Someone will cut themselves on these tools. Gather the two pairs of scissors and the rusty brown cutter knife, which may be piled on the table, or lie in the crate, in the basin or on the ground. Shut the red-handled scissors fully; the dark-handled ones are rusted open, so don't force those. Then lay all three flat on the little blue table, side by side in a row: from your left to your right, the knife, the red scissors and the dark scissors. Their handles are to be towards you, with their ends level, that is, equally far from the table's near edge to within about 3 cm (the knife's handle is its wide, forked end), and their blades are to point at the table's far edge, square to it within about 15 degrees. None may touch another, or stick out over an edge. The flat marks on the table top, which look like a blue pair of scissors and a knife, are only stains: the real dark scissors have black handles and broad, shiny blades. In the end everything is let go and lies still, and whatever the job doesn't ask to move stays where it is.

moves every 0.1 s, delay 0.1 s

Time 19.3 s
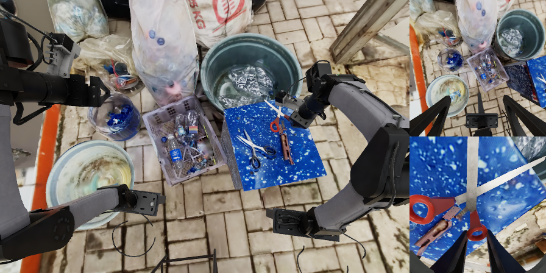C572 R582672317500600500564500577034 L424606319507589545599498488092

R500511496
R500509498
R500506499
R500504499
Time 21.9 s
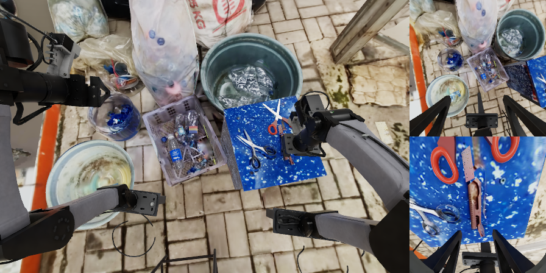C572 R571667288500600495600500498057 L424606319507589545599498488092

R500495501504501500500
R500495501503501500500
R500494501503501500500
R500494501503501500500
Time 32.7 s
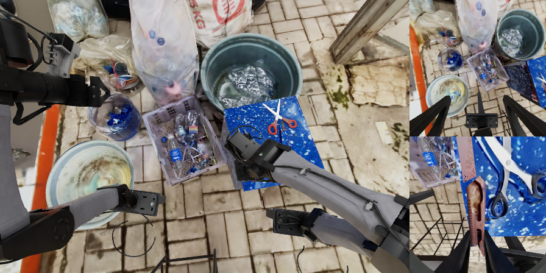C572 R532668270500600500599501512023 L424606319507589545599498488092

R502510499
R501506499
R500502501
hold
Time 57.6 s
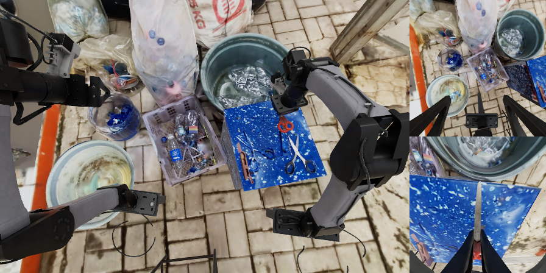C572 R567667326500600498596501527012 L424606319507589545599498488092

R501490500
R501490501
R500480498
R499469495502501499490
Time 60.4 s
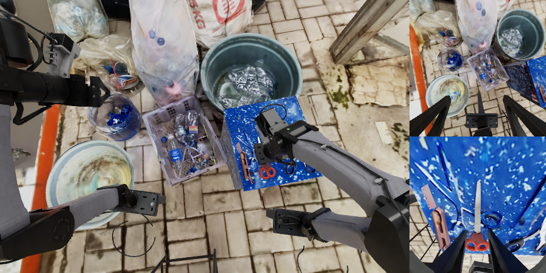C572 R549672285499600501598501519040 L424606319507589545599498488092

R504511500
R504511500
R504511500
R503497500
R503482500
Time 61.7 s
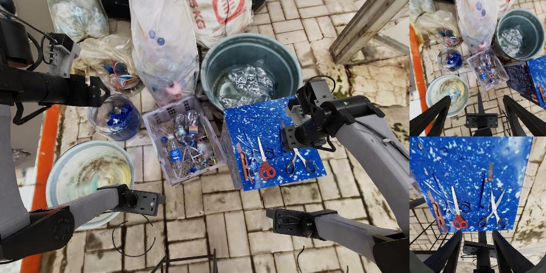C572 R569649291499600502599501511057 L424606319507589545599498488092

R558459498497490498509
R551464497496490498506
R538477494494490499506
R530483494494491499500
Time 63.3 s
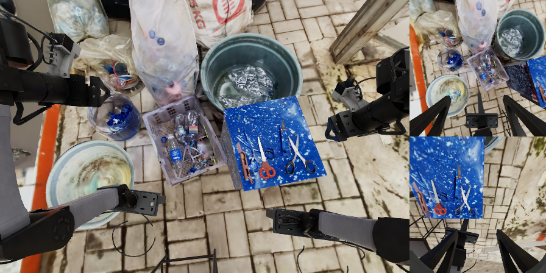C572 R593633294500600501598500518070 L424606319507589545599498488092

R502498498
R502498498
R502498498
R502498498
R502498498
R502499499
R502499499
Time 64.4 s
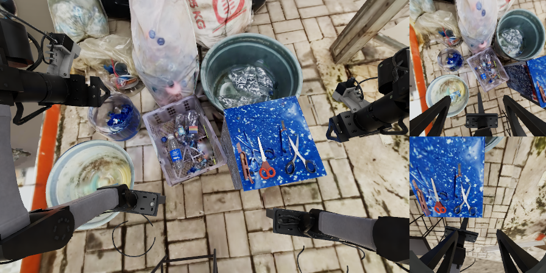C572 R594632293499600500598500520070 L424606319507589545599498488092

hold
hold
hold
hold
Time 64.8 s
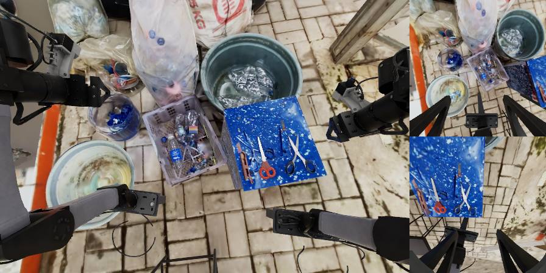C572 R594632293500600500598500520070 L424606319507589545599498488092

hold
hold
hold
hold
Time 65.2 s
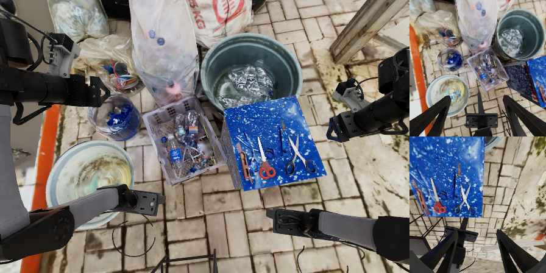C572 R594632293500600500598500520070 L424606319507589545599498488092

hold
hold
hold
hold
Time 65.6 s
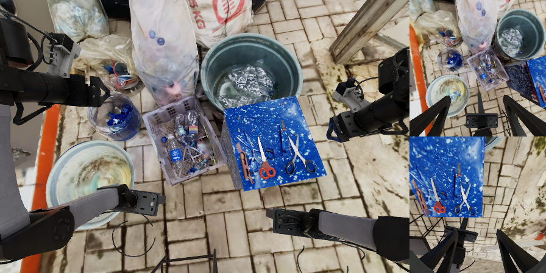C572 R594632293500600500598500520070 L424606319507589545599498488092

done
